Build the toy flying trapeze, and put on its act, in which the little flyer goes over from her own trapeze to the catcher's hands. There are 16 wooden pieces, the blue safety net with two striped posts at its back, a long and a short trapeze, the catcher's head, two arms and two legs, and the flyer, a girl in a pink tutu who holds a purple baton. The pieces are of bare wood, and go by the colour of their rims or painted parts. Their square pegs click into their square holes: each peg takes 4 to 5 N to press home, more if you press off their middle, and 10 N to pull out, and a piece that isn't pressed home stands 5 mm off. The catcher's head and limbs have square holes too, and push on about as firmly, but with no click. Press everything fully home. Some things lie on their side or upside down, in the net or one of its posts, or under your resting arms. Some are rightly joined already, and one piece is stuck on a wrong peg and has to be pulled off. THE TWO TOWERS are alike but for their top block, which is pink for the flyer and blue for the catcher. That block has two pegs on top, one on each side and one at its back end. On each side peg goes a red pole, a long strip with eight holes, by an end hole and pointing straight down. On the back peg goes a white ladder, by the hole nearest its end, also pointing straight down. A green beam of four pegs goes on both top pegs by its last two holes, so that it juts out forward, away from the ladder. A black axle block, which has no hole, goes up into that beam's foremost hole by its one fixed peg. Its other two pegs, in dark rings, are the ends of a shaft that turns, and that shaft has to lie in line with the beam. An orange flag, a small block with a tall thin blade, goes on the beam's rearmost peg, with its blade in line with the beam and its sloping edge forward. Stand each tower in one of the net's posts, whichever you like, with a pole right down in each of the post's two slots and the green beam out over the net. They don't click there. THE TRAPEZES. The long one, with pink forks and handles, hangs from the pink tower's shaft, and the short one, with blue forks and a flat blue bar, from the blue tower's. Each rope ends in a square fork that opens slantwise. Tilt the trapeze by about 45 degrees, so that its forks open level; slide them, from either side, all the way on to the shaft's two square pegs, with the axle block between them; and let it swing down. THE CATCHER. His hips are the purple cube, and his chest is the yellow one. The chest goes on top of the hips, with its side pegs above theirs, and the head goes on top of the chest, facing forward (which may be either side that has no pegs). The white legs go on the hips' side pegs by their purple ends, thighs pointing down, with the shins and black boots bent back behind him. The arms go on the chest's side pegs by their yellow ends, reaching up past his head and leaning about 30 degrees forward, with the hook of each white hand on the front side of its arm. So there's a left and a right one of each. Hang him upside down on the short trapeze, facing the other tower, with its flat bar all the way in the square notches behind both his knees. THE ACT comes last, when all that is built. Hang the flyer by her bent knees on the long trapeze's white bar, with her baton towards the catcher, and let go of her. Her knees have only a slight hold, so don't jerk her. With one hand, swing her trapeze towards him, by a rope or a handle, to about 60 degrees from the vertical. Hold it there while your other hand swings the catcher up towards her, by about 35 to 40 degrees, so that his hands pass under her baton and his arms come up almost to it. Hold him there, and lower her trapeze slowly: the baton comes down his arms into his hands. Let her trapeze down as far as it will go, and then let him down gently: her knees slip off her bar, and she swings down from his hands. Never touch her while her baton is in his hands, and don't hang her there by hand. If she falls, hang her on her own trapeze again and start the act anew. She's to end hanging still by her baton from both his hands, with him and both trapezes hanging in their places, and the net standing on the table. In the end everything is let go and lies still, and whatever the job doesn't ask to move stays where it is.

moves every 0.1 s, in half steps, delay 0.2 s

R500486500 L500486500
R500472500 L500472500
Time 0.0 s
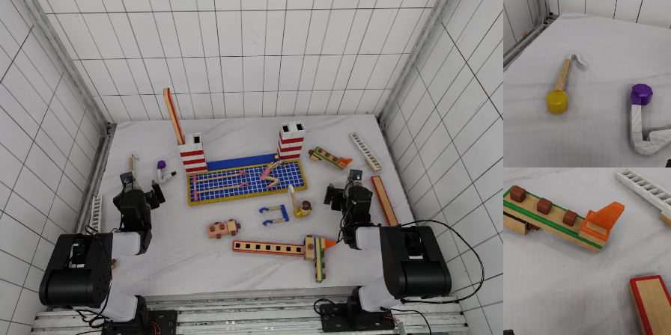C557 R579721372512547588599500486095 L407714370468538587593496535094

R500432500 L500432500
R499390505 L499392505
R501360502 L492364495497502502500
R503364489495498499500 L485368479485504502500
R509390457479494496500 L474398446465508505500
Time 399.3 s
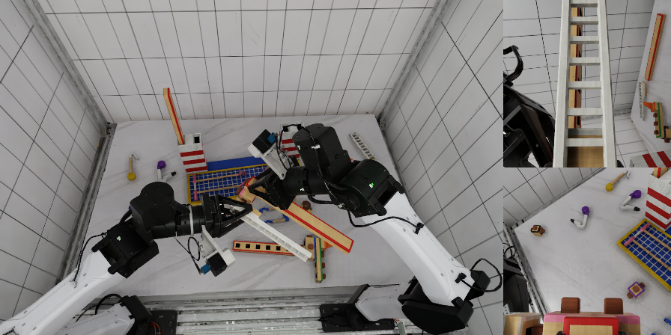C557 R501642328425560528550522584031 L499646314597516521484599500031

R500502496497498499490 L500500504
L500500504
L501500506
L501500506
L500500504
L500500504
R500500496 L502500503
R500502496 L501500506
R500502496 L501500506
R500502496 L500500504
L502500503
R500500496 L500500504
L501500506
R500502496 L500500504
R500500496 L500500504
R498500497 L501500506
R498500497 L501500506
R500500496 L500500504
R500500496 L500500504
R498500497 L501500506
R498500497 L501500506
R500500496 L500500504
R500500496 L502500503
R500500496 L500500504
R500500496 L500500504
R500500496 L500500504
R500500496 L500500504
R500500496 L501500506
R500500496 L501500506
R498500492497496502490 L500500504
R498500489495496503490 L500500504
R498500489495496503490 L502500503
R498500489495496503490 L500500504
R498500492497496502490 L500500504
R498500497498498501490 L500500504
R500500496 L502500503
R500500496 L500500504
R498500497 L500500504
R500500496 L501500506
R498500497 L500500504
R498500497 L502500503
R500500496 L502500503
R500500496 L501500506
R500500496 L500500504
R500500496 L500500504
R500500496 L500500504
R500500496 L500500504
R498500497 L500500504
R498502489494496501490 L500500504
R497504483491494501490 L502500503
R497504483491494501490 L500500504
R498502485491494501490 L500500504
R498504485491494501490 L502500503
R498502489496496500490 L502500503
R500500496498498501490 L500500504
R500500496 L500500504
R500500496 L500500504
R500500496 L500500504
R500500496 L500500504
R500500496 L500500504
R500500496 L500500504
R500500496 L502500503
R500500496 L500500504
R500500496 L500500504
R500500496 L502500503
R500500496 L500500504
R500500496 L500500504
R500500496 L500500504
R500500496 L500500504
R498500497 L500500504
R498500497 L500500504
R498500497 L500500504
R498500497 L500500504
R498500497 L502500503
R498500497 L500500504
R498500497 L500500504
R498500497 L502500503
R498500497 L500500504
R498500497 L500500504
R498500497 L500500504
R498500497 L500500504
R498500497 L502500503
R498500497 L500500504
R498500497 L500500504
R498500492497496502490 L500500504
R498500489494496501490 L502500503
R498500489494496501490 L500500504
R498500489494496501490 L500500504
R498500492497496502490 L500500504
R498500497498498501490 L500500504
R498500497 L500500504
R498500497 L500500504
R498500497 L500500504
R498500497 L500500504
R498500497 L500500504
R498500497 L500500504
R498500497 L500500504
R498500497 L500500504
R498500497 L502500503
R498500497 L500500504
R498500497 L500500504
R498500497 L502500503
R498500497 L500500504
R498502489494496501490 L500500504
R497502483491494501490 L500500504
R497502483491494501490 L500500504
R498502485491494501490 L500500504
R498502489496496500490 L500500504
R498500497498498501490 L500500504
L502500503
R498500497 L500500504
R498500497 L500500504
R498500497 L500500504
R498500497 L500500504
R498500497 L502500503
R498500497 L500500504
R498500497 L500500504
R498500497 L502500503
R498500497 L502500503
R498500497 L502500503
R498500497 L500500504
R498500497 L500500504
R498500497 L500500504
R498500497 L500500504
R498500497 L500500504
R498500497 L502500503
R498500497 L500500504
R498500497 L500500504
R498500497 L500500504
R498500497 L502500503
R498500497 L502500503
R498500497 L500500504
R498500497 L500500504
R498500497 L500500504
R498500497 L500500504
R498500497 L502500503
R498500497 L502500503
R498500492496498500490 L500500504
R495500489494496501490 L500500504
R495500489494496501490 L500500504
R495500489494496501490 L500500504
R498500492497498502490 L500500504
R498500497 L502500503
R498500497 L502500503
R498500497 L500500504
R498500497 L500500504
R498500497 L500500504
R498500497 L502500503
R498500497 L502500503
R498500497 L500500504
R498500497 L500500504
R498500497 L502500503
R498500497 L500500504
R498500497 L500500504
R498500497 L500500504
R498500497 L500500504
R498502489494498501490 L502500503
R497502483489496502490 L502500503
R497502483489496502490 L500500504
R497502483489496502490 L500500504
R497502483489496502490 L502500503
R498502489494498501490 L502500503
R498500497498498501490 L502500503
R498500497 L500500504
R498500497 L500500504
R498500497 L502500503
R498500497 L500500504
R498500497 L500500504
R498500497 L502500503
R498500497 L502500503
R498500497 L500500504
R498500497 L500500504
R498500497 L500500504
R498500497 L502500503
R498500497 L502500503
R498500497 L500500504
R498500497 L500500504
R498500497 L500500504
R498500497 L500500504
R498500497 L500500504
R498500497 L502500503
R498500497 L502500503
R498500497 L500500504
R498500497 L500500504
R498500497 L500500504
R498500497 L502500503
R498500497 L502500503
R498500497 L500500504
R498500497 L500500504
R498500497 L502500503
R498500497 L502500503
R498500497 L500500504
R498500492497498502490 L500500504
R495500489494496501490 L502500503
R495500489494496501490 L502500503
R496500490494496501490 L500500504
R498500492497498502490 L500500504
R498500497 L500500504
L500500504
R498500497 L502500503
R498500497 L502500503
R498500497 L500500504
R498500497 L500500504
R498500497 L502500503
R498500497 L502500503
R498500497 L500500504
R498500497 L500500504
R498500497 L500500504
R498500497 L500500504
R498500497 L500500504
R498500497 L502500503
R496502490494498501490 L502500503
R497502483489496502490 L500500504
R497502483489496502490 L500500504
R497502483489496502490 L502500503
R497502483489496502490 L502500503
R496502490494498501490 L500500504
R498500497498498501490 L500500504
L500500504
R498500497 L500500504
R498500497 L502500503
R498500497 L502500503
R498500497 L500500504
R498500497 L500500504
R498500497 L502500503
R498500497 L500500504
R498500497 L500500504
R498500497 L502500503
R498500497 L502500503
R498500497 L500500504
R498500497 L500500504
R498500497 L502500503
R498500497 L500500504
R498500497 L500500504
R498500497 L502500503
R498500497 L502500503
R498500497 L500500504
R498500497 L500500504
R498500497 L502500503
R498500497 L502500503
R498500497 L500500504
R498500497 L500500504
R498500497 L502500503
R498500497 L502500503
R498500497 L500500504
R498500497 L500500504
R498500497 L500500504
R498500492496498500490 L500500504
R495500489494496501490 L500500504
R495500489494496501490 L502500503
R495500489494496501490 L502500503
R498500492497498502490 L500500504
R498500497 L500500504
L502500503
R498500497 L502500503
R498500497 L500500504
R498500497 L500500504
R498500497 L500500504
R498500497 L502500503
R498500497 L502500503
R498500497 L500500504
R498500497 L500500504
R498500497 L502500503
R498500497 L502500503
R498500497 L502500503
R498500497 L500500504
R496500490494498501490 L500500504
R493498485490496504490 L502500503
R494500487490496504490 L502500503
R494500487490496504490 L500500504
R496500490495498503490 L500500504
R498500497498498501490 L502500503
L502500503
R498500497 L500500504
R498500497 L502500503
R498500497 L502500503
R498500497 L502500503
R498500497 L500500504
R498500497 L500500504
R498500497 L502500503
R498500497 L502500503
R498500497 L502500503
R498500497 L500500504
R498500497 L500500504
R498500497 L502500503
R498500497 L502500503
R498500497 L500500504
R498500497 L500500504
R498500497 L502500503
R498500497 L502500503
R498500497 L500500504
R498500497 L500500504
R498500497 L502500503
R498500497 L502500503
R498500497 L502500503
R498500497 L500500504
R498500497 L500500504
R498500497 L502500503
R498500497 L502500503
R498500497 L500500504
R496500493497496502490 L500500504
R496498490494496501490 L502500503
R496500490494496501490 L502500503
R496498490494496501490 L500500504
R496500493497498502490 L500500504
R498500497 L502500503
L502500503
R498500497 L500500504
R498500497 L500500504
R498500497 L502500503
R498500497 L502500503
R498500497 L500500504
R498500497 L500500504
R498500497 L502500503
R498500497 L502500503
R498500497 L500500504
R498500497 L500500504
R498500497 L500500504
R498500497 L502500503
R496498490495498503490 L502500503
R493498485491496505490 L500500504
R494498487491496505490 L500500504
R494498487491496505490 L502500503
R495498491495498503490 L502500503
R498500497498498501490 L500500504
L500500504
R498500497 L502500503
R498500497 L502500503
R498500497 L502500503
R498500497 L500500504
R498500497 L500500504
R498500497 L502500503
R498500497 L502500503
R498500497 L500500504
R498500497 L502500503
R498500497 L502500503
R498500497 L500500504
R498500497 L500500504
R497500495 L502500503
R497500495 L502500503
R497500495 L502500503
R497500495 L500500504
R496498493 L502500503
R495498491 L502500503
R495498491 L502500503
R494498490 L500500504
R494498490 L500500504
R494498490 L502500503
R493498488 L502500503
R493498488 L502500503
R493498488 L500498504
R493496488 L500498504
R493496488 L502498503
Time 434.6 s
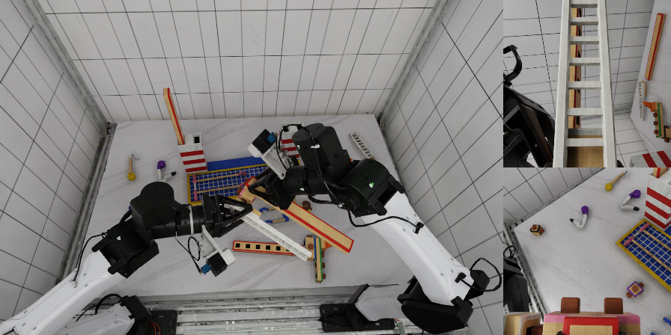C557 R501642328426561528550522584031 L499646314596516521484599500031

R493496488 L502498503
R493496488 L500498504
R493496488 L502498503
R493496488 L502498503
R494496487 L502498503
R493496488 L500498504
R493496488 L500498504
R493496488 L502498503
R493496488 L502498503
R493496488 L500498504
R493496488 L502498503
R493496488 L502498503
R492496486 L500498504
R493496485 L500498504
R493496485 L502498503
R492494484 L502498503
R491494482 L502498503
R491494482 L502498503
R491494482495498503490 L501496506
